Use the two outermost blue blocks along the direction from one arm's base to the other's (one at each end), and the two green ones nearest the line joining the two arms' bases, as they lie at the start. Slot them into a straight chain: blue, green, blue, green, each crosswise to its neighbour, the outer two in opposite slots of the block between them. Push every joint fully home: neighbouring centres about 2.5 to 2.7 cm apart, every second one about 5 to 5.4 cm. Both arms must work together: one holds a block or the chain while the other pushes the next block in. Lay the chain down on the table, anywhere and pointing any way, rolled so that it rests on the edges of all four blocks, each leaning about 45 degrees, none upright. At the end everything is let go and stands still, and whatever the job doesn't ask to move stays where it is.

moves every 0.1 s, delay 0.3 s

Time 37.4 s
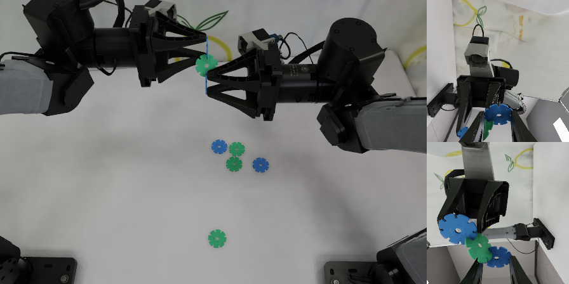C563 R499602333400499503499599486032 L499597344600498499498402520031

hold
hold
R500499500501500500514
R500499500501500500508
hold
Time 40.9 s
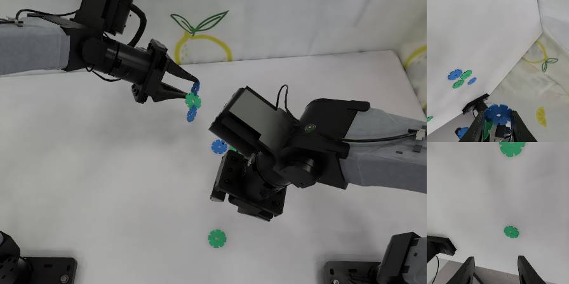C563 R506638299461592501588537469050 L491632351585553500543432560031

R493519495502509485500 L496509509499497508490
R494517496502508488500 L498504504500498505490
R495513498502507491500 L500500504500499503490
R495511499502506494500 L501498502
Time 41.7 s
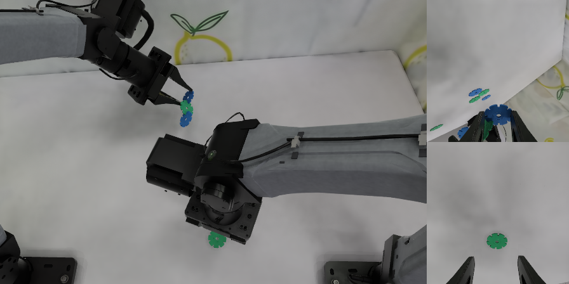C563 R504649293498600501592502461050 L487643354571570499552449569031

R498514497501502497500 L503495493
R500513497501503497500 L504494493
R502512499501503497500 L504491495
R503510500501503497500 L504489497
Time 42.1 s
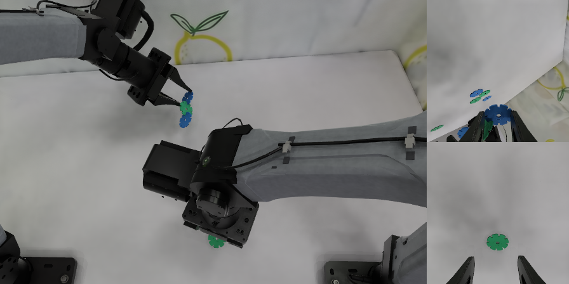C563 R503651292499600501592502460050 L486644354571571499552450569031

R505510500501502496500 L504488498502500498490
R505510499500502496500 L504488498502500498490
R505510499500502496500 L504488498502500498490
R504508500500502497500 L504489499
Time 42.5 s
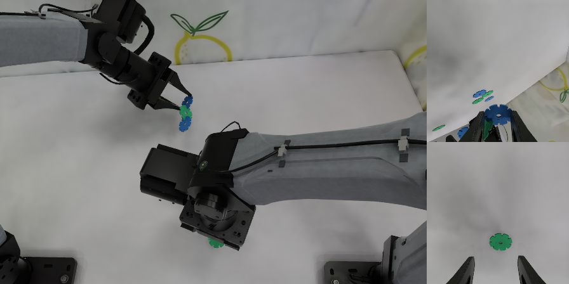C563 R502652291498600501592502460050 L486645353570571498552451570031

R502504500 L503494499
L501498500
hold
hold
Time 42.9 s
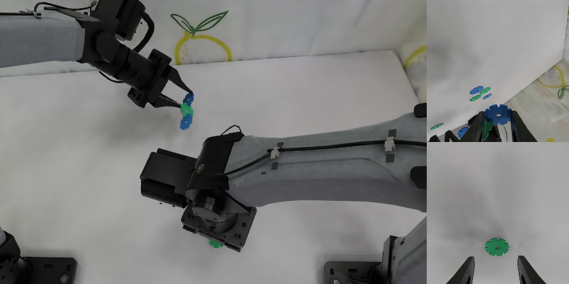C563 R503654291501600501591500459050 L487642353571570499552449569031

hold
R499504497
R498508495
R499507495
R500507496
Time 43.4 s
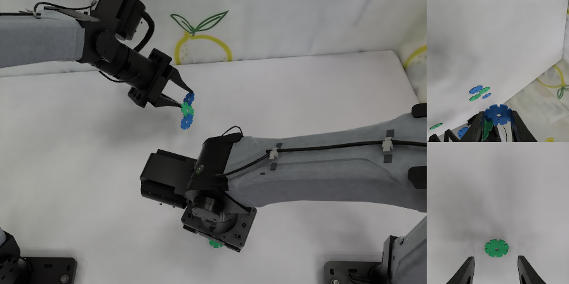C563 R503654291501600501591500458050 L487642352571570499551449569031

R499506497
R499506497
R500506498
R500505500
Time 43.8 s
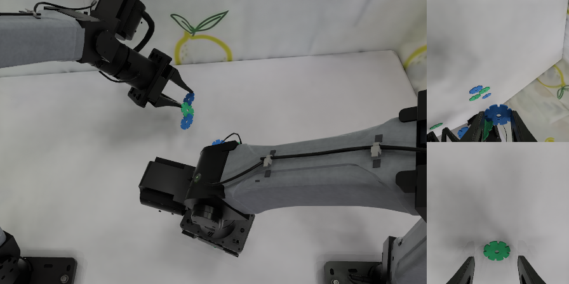C563 R503657290501600502591500458050 L487642352571570499551449569031

R501506500
R501506500
R501504500
R501503500
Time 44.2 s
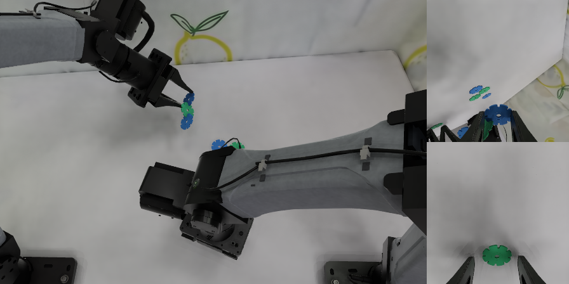C563 R502659289501600502591500458050 L487642352571570499551449569031

R501503500
R501503500
R501503500
R501503500
R501503500
R501503500
R501503500
R501503500
R501503500
R501503500
R501503500
R501503500500499500473
R501503500500499500473
R503503499500499499488
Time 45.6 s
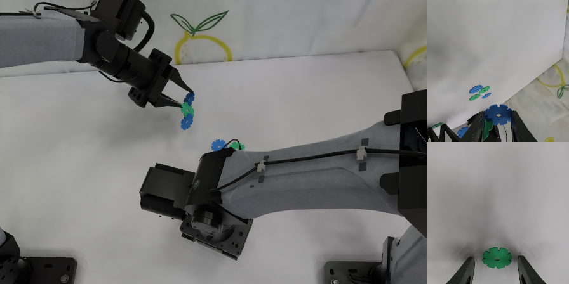C563 R502659289501600502591500458050 L487642352571570499551449569031

R503502499500499499492
R503502499500499499492
R502502499500499499492
R502489499
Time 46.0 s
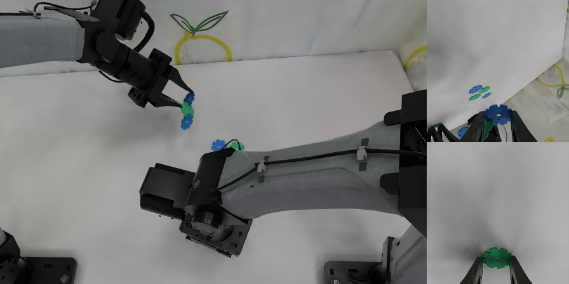C563 R502659289500600502591501458031 L487642352571570499551449569031

R502477500
R496466508499502507490
R482457519499504518490
R474458527499506526490
R474466530497506528490
R478474527496505527490
R485480523494504525490
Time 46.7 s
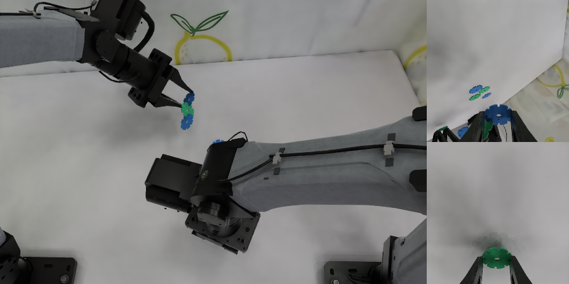C563 R504654291498600501589503455031 L487642352571570499551449569031

R485479522494503525490
R484478522495503526490
R484477522495503527490
R485476521495503527490
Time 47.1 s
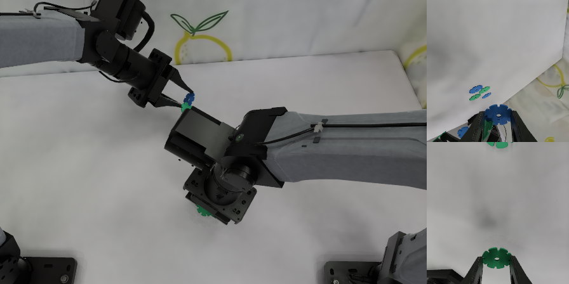C563 R497650302471596501580525446031 L487642352571570499551449569031

R485476521495503527490
R485475522495503527490
R488477521495502520490
R493482519494500513490
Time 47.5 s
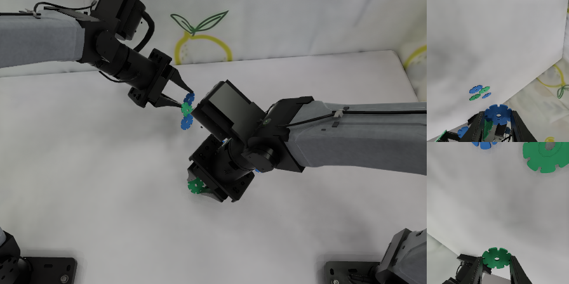C563 R493648312447585503567544439031 L487642352571570499551449569031

R494487517495499509490
R491484519498499509490
R488479516501498509490
R489478516502498508490
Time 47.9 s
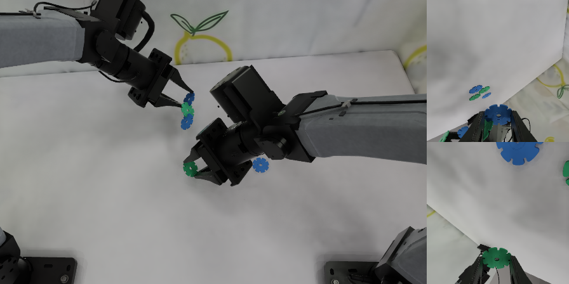C563 R491646318434575502556551434031 L487642352571570499551449569031

R490480516502498507490
R492481518503498507490
R492482518503498506490
R492481518503497506490
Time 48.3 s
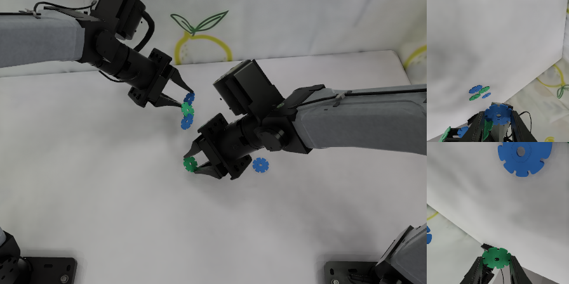C563 R491646321432574501554550432031 L487642352571570499551449569031

R492481517503497506490
R493482514503497505490
R494483510503497505490
R493483509503497505490
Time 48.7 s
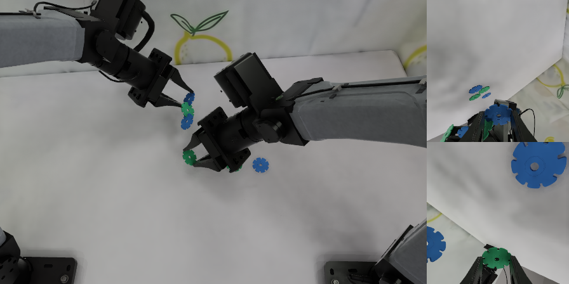C563 R490646324431573501553551432031 L487642352571570499551449569031

R494483509503498505490
R494483509503498505490
R494483509503498505490
R495485507502498504490
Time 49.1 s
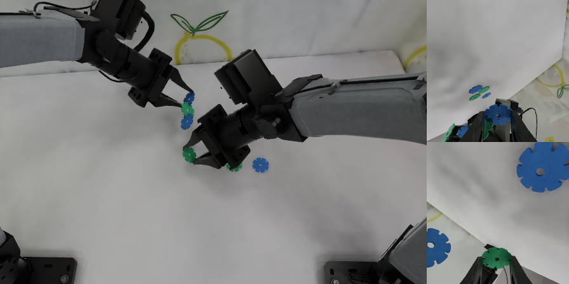C563 R490646325431573501553551432031 L487642352571570499551449569031

R496490503502498503490
R498494501
R499497500
R499497501
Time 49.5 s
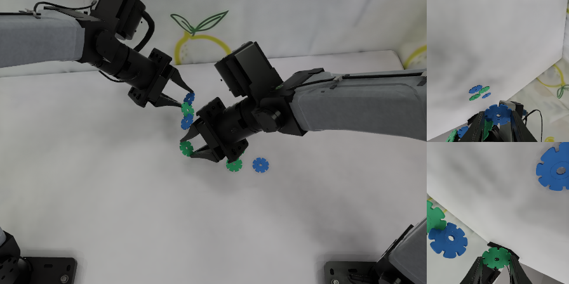C563 R489643327429571501552554434031 L487642352571570499551449569031

R500498501
R500498501
R500498501
R500498501
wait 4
R501497503
R501495505
R501495507
R500495508
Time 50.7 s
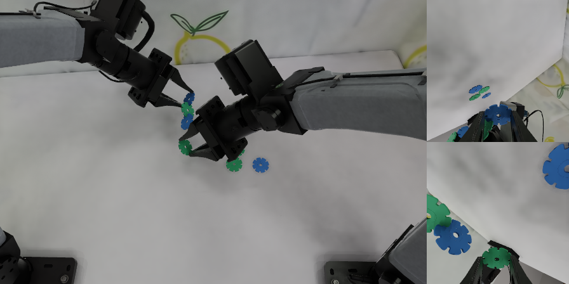C563 R489642327428570501552555435031 L487642352571570499551449569031

R500498508
R499500505
R499504502
R500507499497499498490
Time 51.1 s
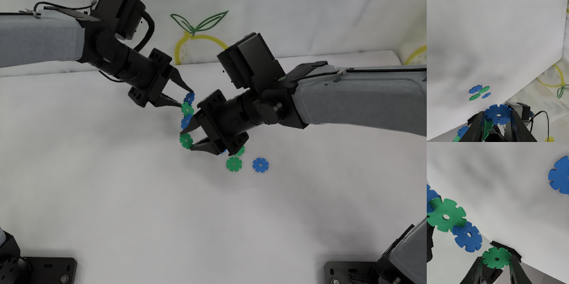C563 R489640330428569503551556435031 L487642352571570499551449569031

R500508498497500498490
R500508499497500498490
R500508499497500498490
R500507499497500498490
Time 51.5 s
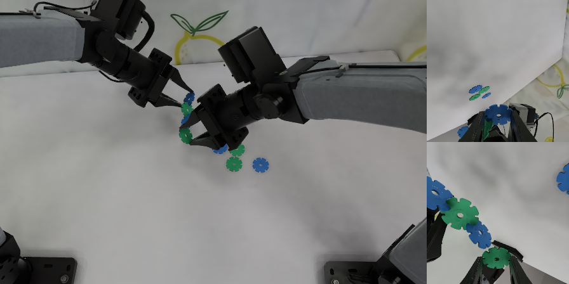C563 R489639331427568503551557436031 L487642352571570499551449569031

R500506498
R500503499
hold
hold
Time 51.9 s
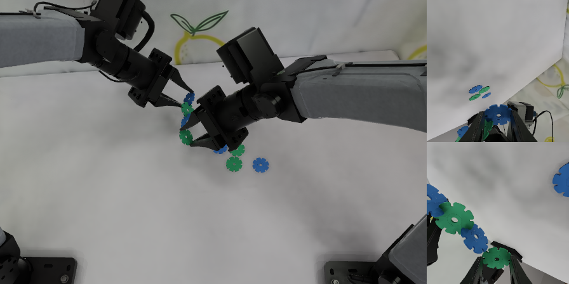C563 R489640331428569502552556435031 L487642352571570499551449569031

hold
R500501500
R500502501
R500502502
R500501503
R500500504
R500499504
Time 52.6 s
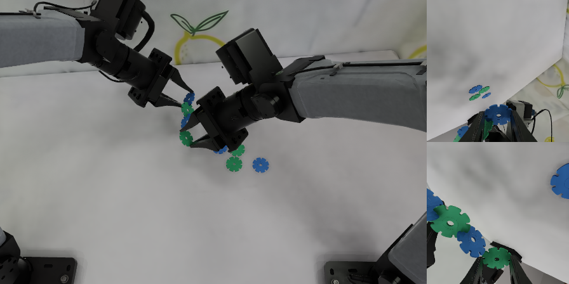C563 R489641331428570501552554434031 L487642352571570499551449569031

R501500504
R501500504
R501500504
R501500504
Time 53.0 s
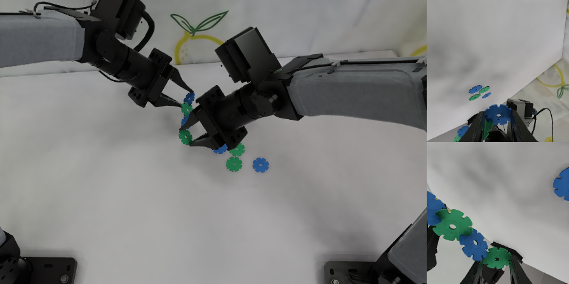C563 R489641332428570501552554434031 L487642352571570499551449569031

R501500503
R501500503
R501500503
R501500502
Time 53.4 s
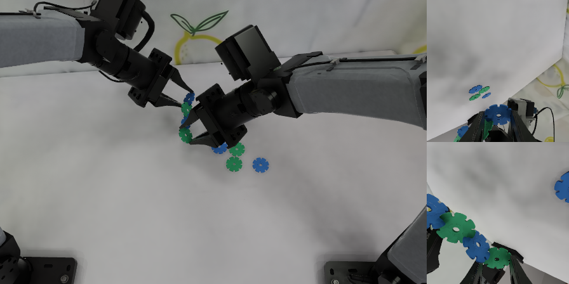C563 R489641333428570501552554434031 L487642352571570499551449569031

hold
hold
hold
hold
hold
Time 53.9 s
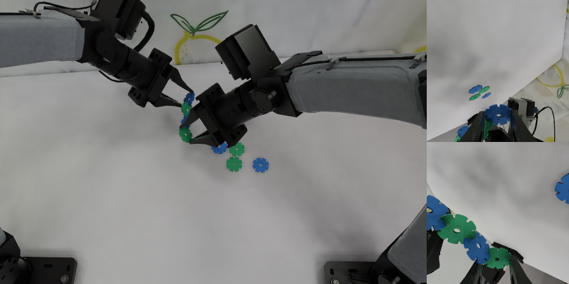C563 R489641333428570501552554434031 L487642352571570499551449569031

R501498504
R501497506
R501496507
R500497507
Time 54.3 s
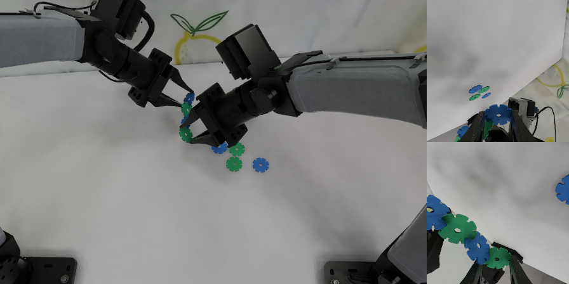C563 R489641333428570501552554434031 L487642352571570499551449569031

R500498505
R500498502
R500498499
R500498499
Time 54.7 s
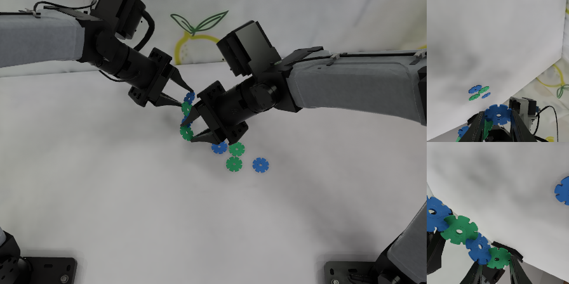C563 R489641334428570499553553434031 L487642353571570499551448569031

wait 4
R501498499
R501498499
R501498499
hold
hold
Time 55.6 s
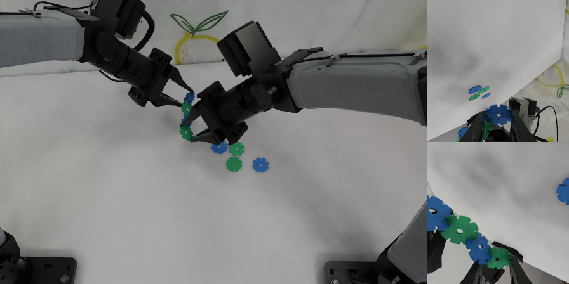C563 R489641334428569500552554434031 L487642353571570499551448569031

hold
hold
R500501500500500500514
R500501500500500500508
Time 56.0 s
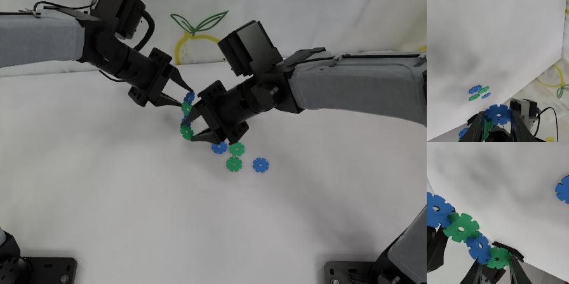C563 R489640334428569501552554434031 L487642353571570499551448569031

hold
R500500498
R500500497
R500500497
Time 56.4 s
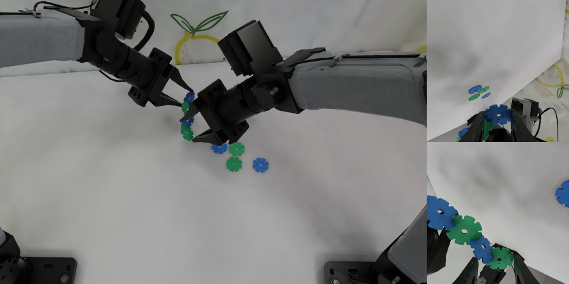C563 R489640335429570503551555434040 L487642353571570499551448569031

R500500498
R503497495
R507494493
R511489489
R513486487
R518483484
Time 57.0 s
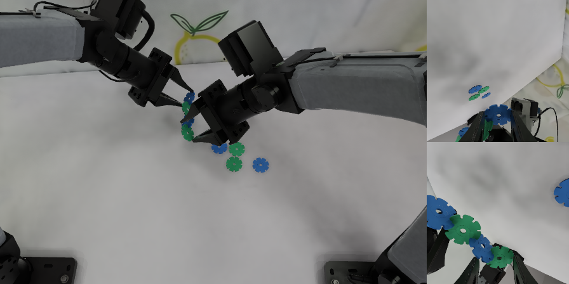C563 R490640334429570502552554434039 L487642353571570499551448569031

R521481482
R527480485 L500511499500500504490
R530479490 L500522499500500508490
R530481496502498501500 L500532499500499511490
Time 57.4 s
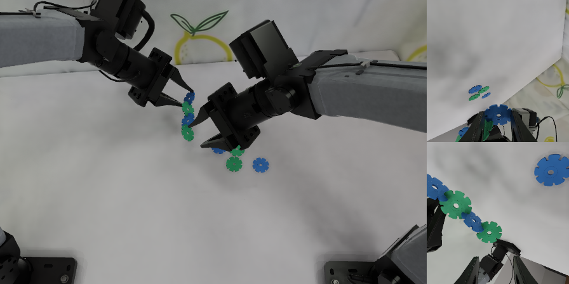C563 R495635328429570501552553433039 L487642353571570499551448569031

R526484499503497502500 L500535500501499511490
R520487500503496502500 L499530502503499509490
R516489501503496502500 L498524503502499507490
R512489502503496502500 L498518502502499505490
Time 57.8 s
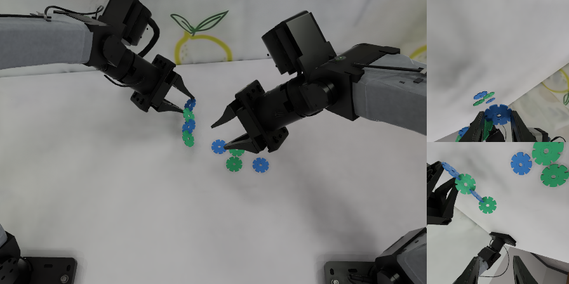C563 R505628324429571501551552431039 L488647352568574498554453569031

R510488504504497502500 L499515502502499503490
R507487505505497502500 L500513501502500503490
R504487506505497503500 L500511501502500503490
R503487506505498503500 L500510501502500503490
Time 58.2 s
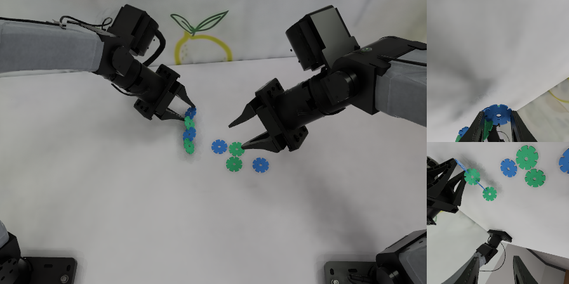C563 R512626323429571500551551431039 L487654352564577498556455569031

R504486506504498503500 L500509502502500502490
R505486506504498502500 L500509501
R504486507504498502500 L500509501
R501488508505498502500 L500507501
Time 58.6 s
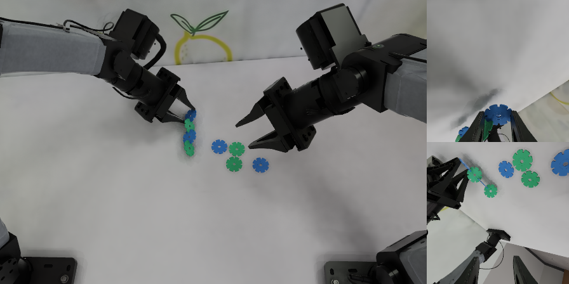C563 R514625323429571500551552432039 L487656352564577498556455569031

R499489507504498503500 L500505502
R498490507504498502500 L500504501
R498490507504498502500 L500504501
R497491507503498502500 L500504501
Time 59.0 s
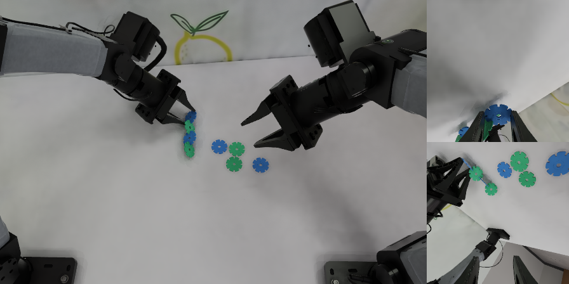C563 R516624323429571500552552432039 L487657352564577498556455569031

R498491506503499502500 L500503501
R498494505
R499498503
R499499502
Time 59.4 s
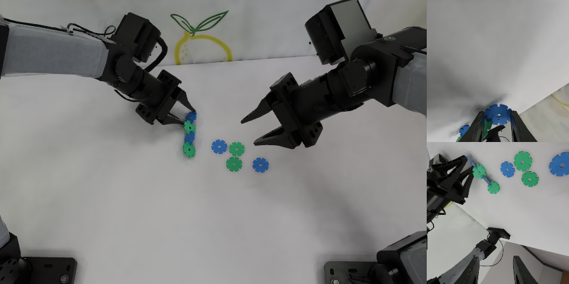C563 R516623323428570501552554433039 L487658352563578499557455569031

hold
hold
hold
hold
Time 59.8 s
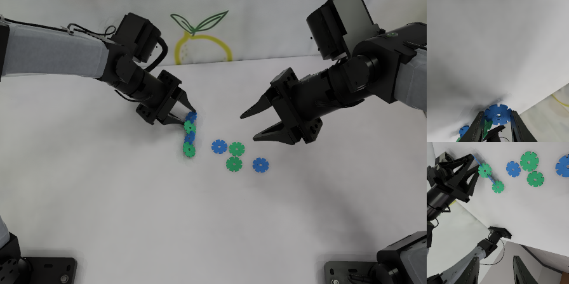C563 R515621324428569501551555434039 L487658352563578499557455569031

hold
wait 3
L500500500500500500514
L500500500500500500514
L499501499500500501509
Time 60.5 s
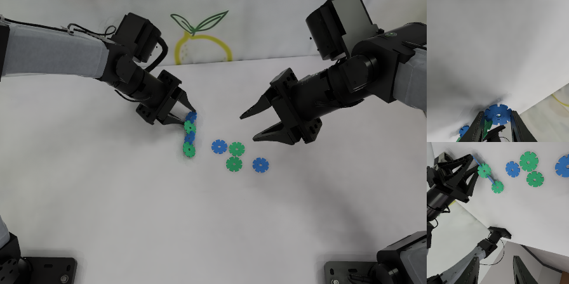C563 R515621324428569501552555434039 L487658352563578499557455569031

L497503496
L492499497
L487496498
L481486498
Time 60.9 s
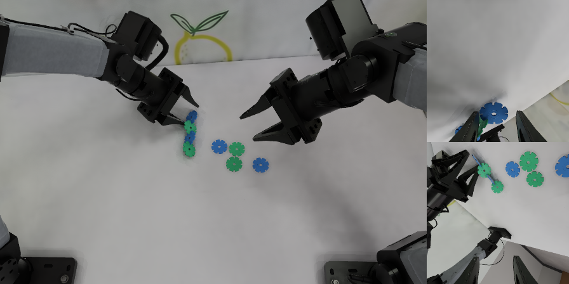C563 R515621324428569501552555434039 L488657353564577500557453568044

L477476499
L473460504
L474445509505498497500
L481440514508499494500
L489442518510500492500
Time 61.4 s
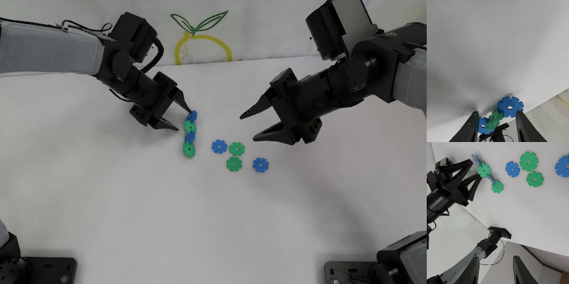C563 R515622324428569501552555434039 L483657349559580494560461570044

L496454517509500492500
L501465514508500493500
L504470512507500493500
L504471512506499493500
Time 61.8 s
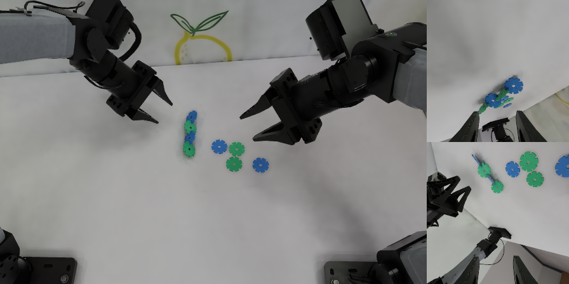C563 R515622324428569501552555434039 L475648349557582495560462571044

L504471512506499493500
L504471512506499493500
L504474510505499493500
L503483505503500495500
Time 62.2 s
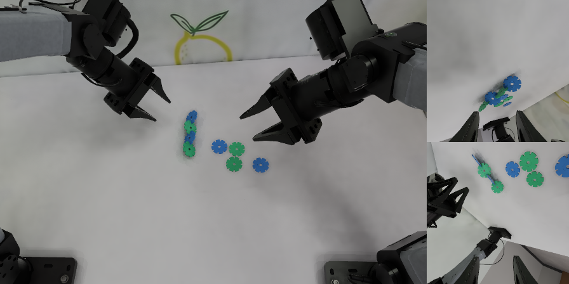C563 R515622324428569501552555434039 L474647350558582495561462570044

L502493501501500497500
hold
hold
hold
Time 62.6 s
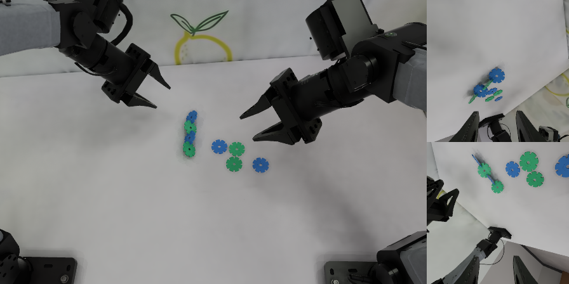C563 R515622324428569501551555434039 L475640353562578500558455568044

L499502499
L499502499
L499502499
L499502499
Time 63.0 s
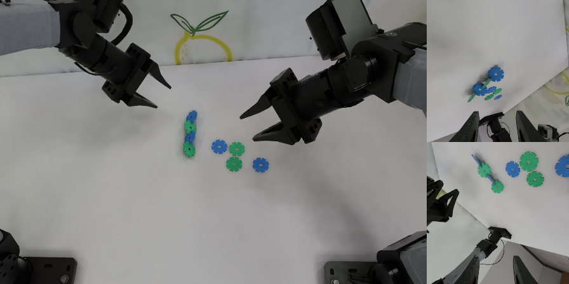C563 R515621324428569501551555434039 L475639352563578500557454568044

L499501499
L499502499
L499502499
L499502499
L499502499
L499502499
L499502499
L499502499
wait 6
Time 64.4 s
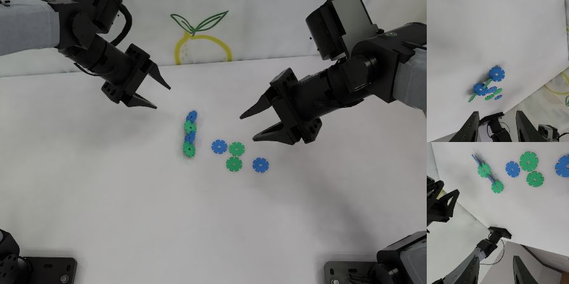C563 R515621324428569501551555434039 L475640352563578499557454568044

hold
hold
hold
hold
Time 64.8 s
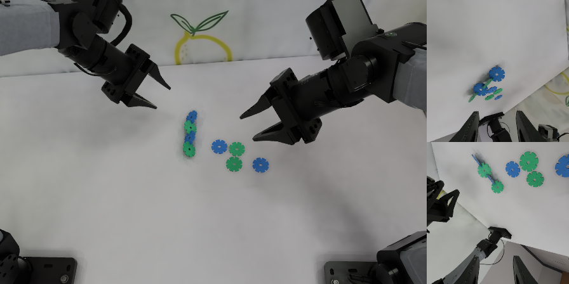C563 R515621324428569501551555434039 L475640352563578499557454568044

done
